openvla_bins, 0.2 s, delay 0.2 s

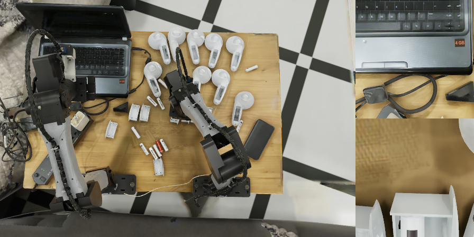R 24 -13 1259, 0 22 98, 99 12 -3, 10. L -289 -102 998, -1 -29 96, 100 3 2, 93. Camera 1263, 0 -20 -98

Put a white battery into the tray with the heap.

128 128 126 128 128 128 70 128 128 128 128 128 128 255
